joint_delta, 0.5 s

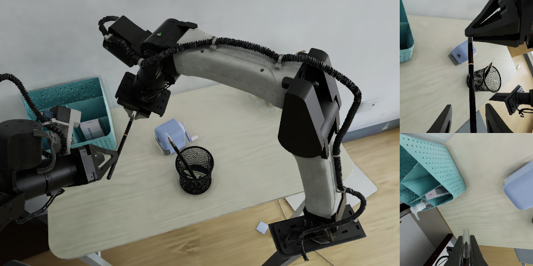R joints 46 115 108 -60 -9 73, 309 51 178, 15 39 -91, -38 -82 -42, 9. L joints -32 47 37 -28 19 -31, 206 119 190, 45 -66 -59, -33 -75 58, 40. Camera -122 2 740, 52 -13 -84, -23 -97 0

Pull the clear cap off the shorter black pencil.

R500508506498514502493 L495512498519495499501
